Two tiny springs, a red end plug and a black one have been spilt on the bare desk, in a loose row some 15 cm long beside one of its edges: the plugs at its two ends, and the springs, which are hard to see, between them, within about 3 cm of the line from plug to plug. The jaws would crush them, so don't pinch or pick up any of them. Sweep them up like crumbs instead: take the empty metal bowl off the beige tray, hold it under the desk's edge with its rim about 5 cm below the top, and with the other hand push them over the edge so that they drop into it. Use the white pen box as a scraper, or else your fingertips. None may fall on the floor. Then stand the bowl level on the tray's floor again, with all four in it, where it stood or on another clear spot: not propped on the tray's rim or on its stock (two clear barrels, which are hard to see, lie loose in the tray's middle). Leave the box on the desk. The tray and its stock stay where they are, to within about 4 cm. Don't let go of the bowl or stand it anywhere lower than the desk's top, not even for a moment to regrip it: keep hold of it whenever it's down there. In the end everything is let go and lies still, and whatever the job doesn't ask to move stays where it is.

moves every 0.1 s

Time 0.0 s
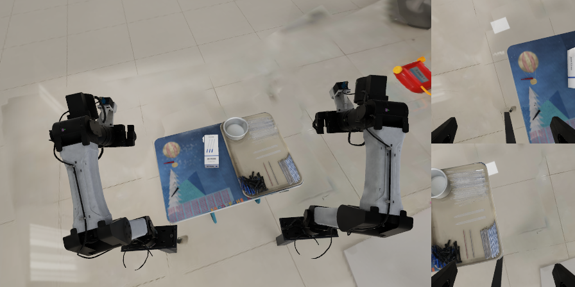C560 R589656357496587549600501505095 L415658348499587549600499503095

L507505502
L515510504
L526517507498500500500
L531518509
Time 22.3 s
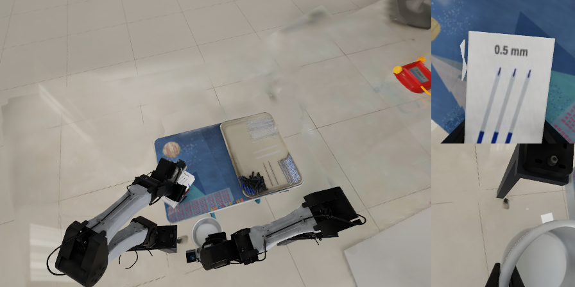C560 R484724268449585510487481597010 L454726325518594529588498453065

R496549501500501502491 L513504490502486503500
R496549502 L515504491502490503500
R497549503 L516503493502491503500
R496547508 L515502496503495503500
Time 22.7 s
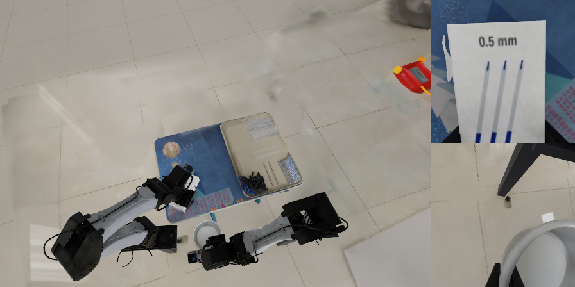C560 R483738268449585510487480597010 L461727320515595526590498456065

R495545513 L516498501505499502500
R493535521 L514496507506505501500
R492527529 L513495510507511500500
R492516531 L512495512507518499500
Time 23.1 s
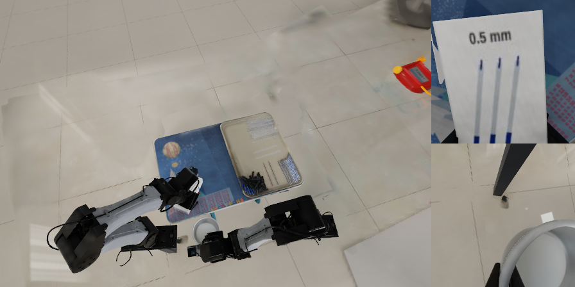C560 R481747274447584512490480597010 L464728318515596524587499451065

R494511528 L513495513507522499500
R499510518500497500491 L512495512507520499500
R501510514500496499491 L512495511507522499500
R501509513500497499491 L512495511507524498500
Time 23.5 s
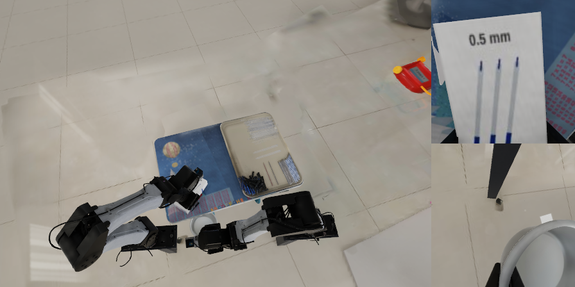C560 R479747280446584512490480597010 L467728318520596521576498435065

R502509511 L511495511506519498500
R503510508 L512496510506521498500
R503509503 L513496508506525498500
R503509502 L513496507506528498500
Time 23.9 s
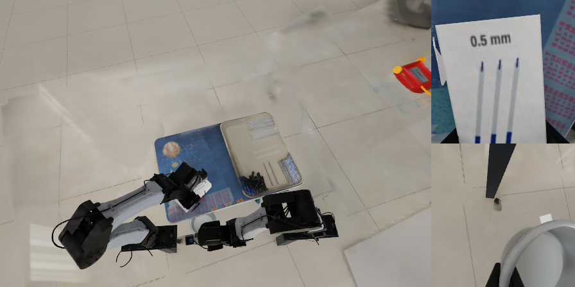C560 R478747282446584512489480597010 L469727319525595516562497422066

R503510502 L514496507506530498500
R503509502 L514497505506530498500
R503509502 L513497504506529498500
R503509502 L510497504506524499500
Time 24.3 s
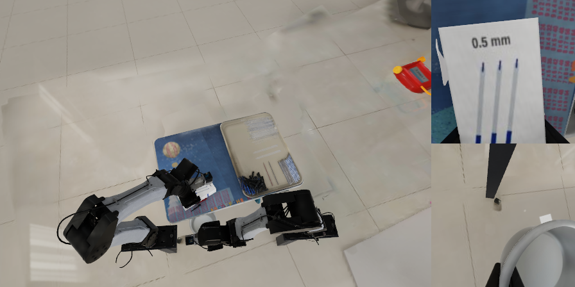C560 R478747282446584512489480597010 L472727319530595510540497408066

R503510502 L508498503505520499500
R503510502 L506498504505513499500
R504509502 L504499504504509499500
R505509502 L502499504504505499500
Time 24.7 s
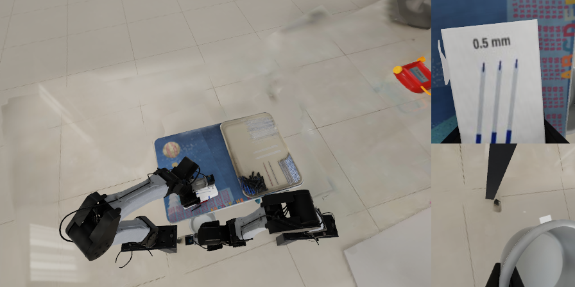C560 R478747282446583511489479597010 L473727319532594507529497404066

R506509502 L502499504504503500500
R506509502 L502499504504502500500
R506509502 L502499504504502500500
R506509502 L501499505504502500500
R506509502 L501499505504502500500
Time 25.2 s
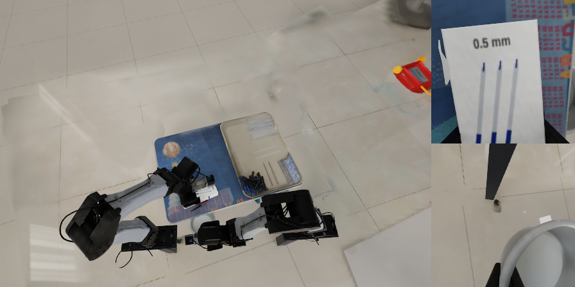C560 R478747283445583511489479597010 L473727319532594507528497404065

R506509502 L501499505504502500500
R505507501 L501499505504502500500
R503504500 L501499505504501500500
L501499505503501500500
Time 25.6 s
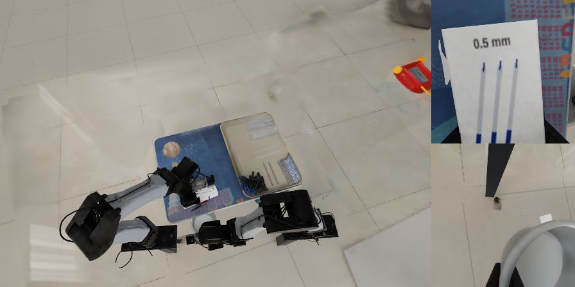C560 R479749283447584511489480597010 L473727319532594507527498404065

L501499505503501500500
L501499505503501500500
R502501500 L501499504503501500500
R502501500 L501499504503501500500
L501499504503501500500
L501499504503501500500
L501499504503501500500
L502499502503501500500
L502499500503502500500
L503499496503502500500
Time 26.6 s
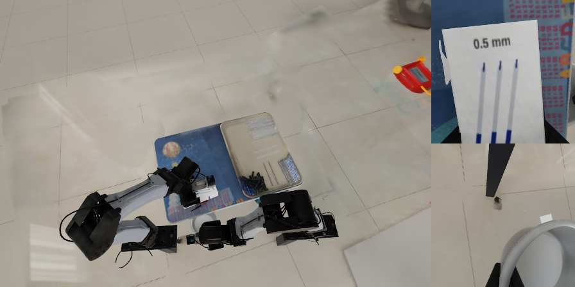C560 R479749283447584511488480597010 L474727319533594507526498403065

L504498491503504500500
L504498486502504500500
L502500483501503501500
L500503480
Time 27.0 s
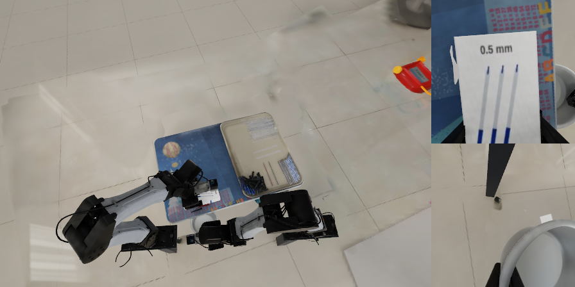C560 R479749283447584511488480597010 L477725316535593508519501402065

L498505479499500502500
L497505479498498502500
L496506481498497502500
L495506484498497503500
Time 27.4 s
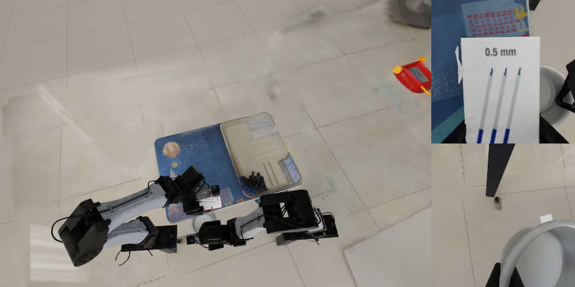C560 R479749283447584511488480597010 L479725311536593507516501401065

L494506486498496503500
L494506487498496503500
L493507487498496503500
L492507489498496503500
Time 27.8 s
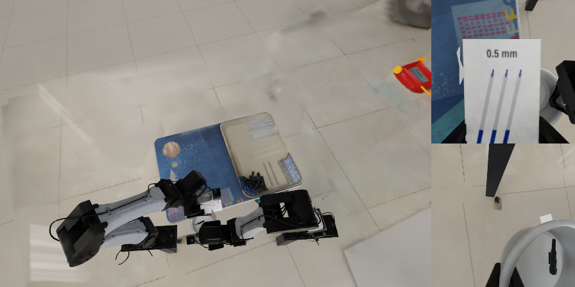C560 R479749283447584511488480597010 L480724308536593507516501401065

L492507489498496504500
L493506489498496504500
L492507491499497503500
L491506493498497503500
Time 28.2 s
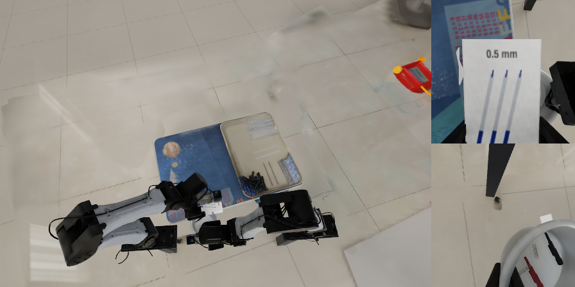C560 R479749283447584511488480597010 L480725306536593507516501401065

L491506495499497503500
L491506496499497503500
L491506496499497503500
L491506496499497503500
L491506496499497503500
L491506496499497503500
L491506496499497503500
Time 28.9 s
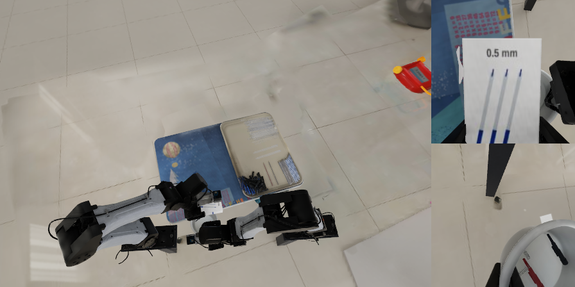C560 R479749283447584511488480597010 L480725306536593507517501401065

L491506496499497503500
L493505496499498503500
L495504497499498502500
L497502499
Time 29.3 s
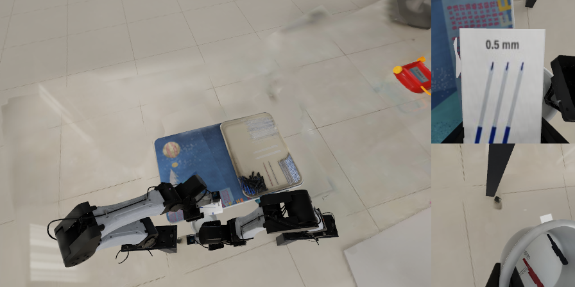C560 R479749283447584511488480597010 L478726305534594508519501402065

L497502499
L498501499
L498501499
L498501499
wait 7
R501501495 L499500505500499500500
R502501490 L498499510500497500500
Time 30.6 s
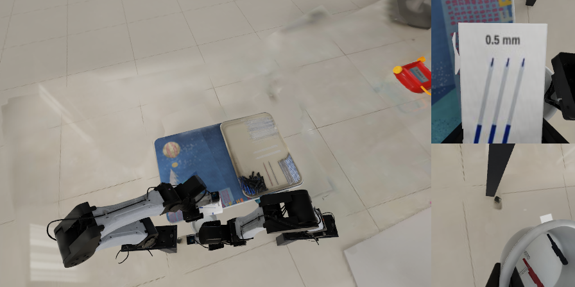C560 R479749283447584511488480597010 L478726305533594508520501402065

R505502481 L495498519500496500500
R507503473 L495497526500495500500
R509499469 L495495533501497500500
R509494470 L498492538502499498500
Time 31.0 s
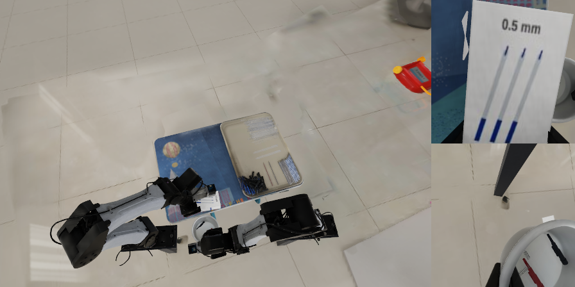C560 R481750274447585508485481597010 L473727312530595508528499404065

R508482477501504501491 L500491536503502497505
R506468482501504501491 L502491532503503497505
R501455491501504502491 L505490523503505497514
R497449496501504502491 L507488518503505497511
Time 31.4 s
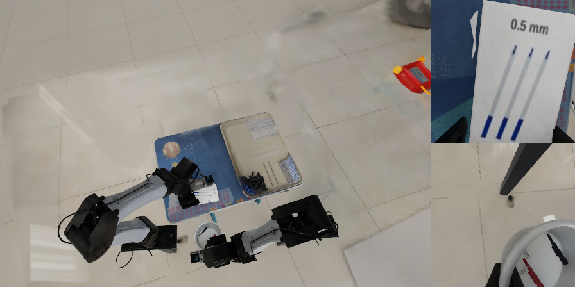C560 R484742268448585508485481597010 L471726319529595508529499404077

R496448500502504502491 L508481512503504496513
R498450500502503501491 L508476509502503497507
R501452501502503500491 L507466507502502497505
R501452501502502499491 L506457506502502497500
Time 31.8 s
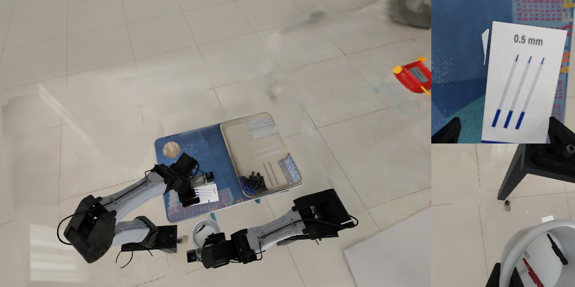C560 R483728268447584509486481597010 L472720321530595509528500404087

R501451502502503500491 L501454505502499497500
R501450504502503500491 L495456503500497497500
R503451509502504500491 L485463503499491498500
R504452514502505500491 L479467503499486497500
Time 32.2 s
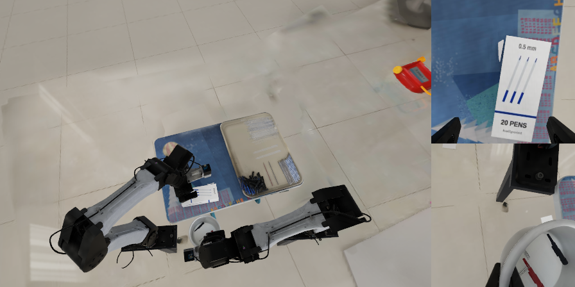C560 R483714268447584509487481597010 L470708323532594513533502406087

R505458524502506500491 L474470504499482497500
R506463532502508500491 L471471506500479496500
R507472540502510500491 L470471508501478496500
R508477542502510500491 L470471509502477495500
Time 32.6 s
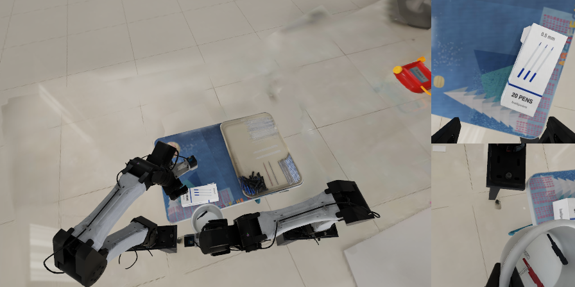C560 R485705278449585514495481598010 L459701324530593520554501416087

R508483543502509501491 L471471509502477496506
R507486543502509501491 L471471510502477496506
R507490542501508502491 L473472509502479496500
R508495541501508501491 L473473509503480496500
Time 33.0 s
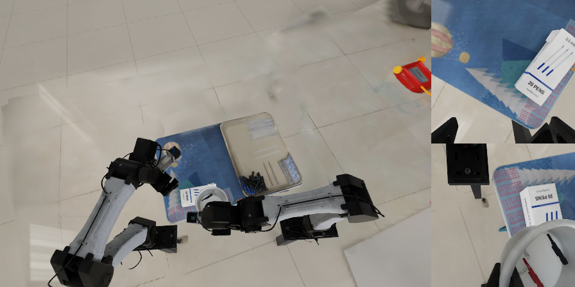C560 R487702293451584521507479598010 L449694327526592528574500432093

R509497541500508500491 L479477507503484497500
R507495540500507501491 L485479507503488497500
R507494539500507502491 L493485506503493497500
R508495539501507502491 L497488506503496498500
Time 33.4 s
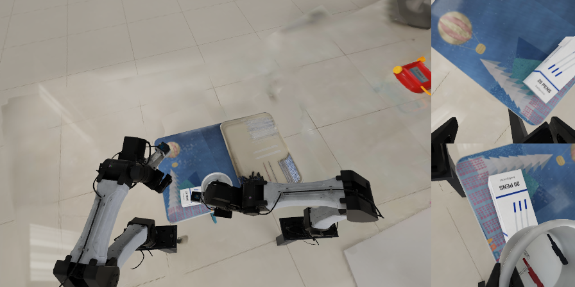C560 R491703308454585526518480596010 L443691327523592532582500442093

R506495539501507502491 L501490505503499498500
R505494539501507502491 L502490506503500498500
R503493540501507503491 L502490507504500498500
R502493540501507503491 L502490507504500498500
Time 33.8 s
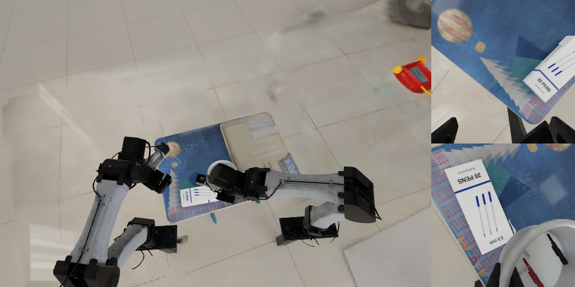C560 R495703322458585531528479594010 L443691327523592531582499443093

R500493541501507503491 L502490507504500498500
R497493542501507503491 L502489507504500498500
R495492544501507504491 L502490507504500498500
R495491544501507504491 L502490507504500498500
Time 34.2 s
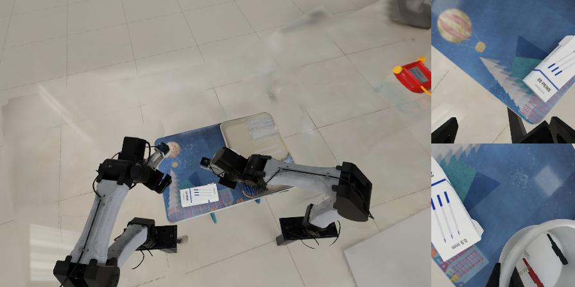C560 R499703335463586535537479590010 L443691327523592531582499443093

R495491544502507504491 L502489507504500498500
R495491545502507504491 L502489507504500498500
R495492545502507504491 L502489507504500498500
R496492546502507504491 L502489508504500498500
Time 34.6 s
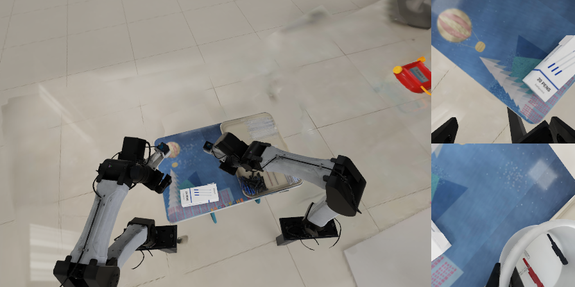C560 R502703349467586539547479586010 L443691327523592531582499443093

R496491546502507504491 L502489508504500498500
R496491546503507504491 L502491507504500498500
R497492547503508503491 L502494506503500498500
R497493547502508503491 L502494505503500499500
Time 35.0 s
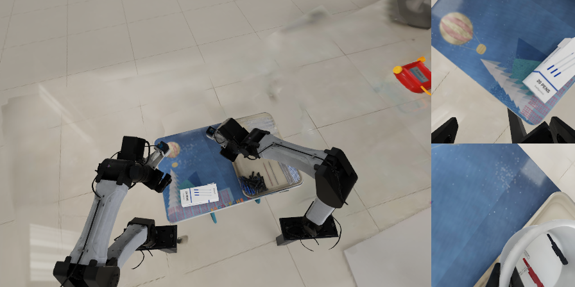C560 R504703363470585543555479581010 L443690327523592532582499443093

R498494547502508503491 L502494505
R500496546502508502491 L501494506503500499500
R501499544501508501491 L501494506503500499500
R501502543501508501491 L501494506503500499500
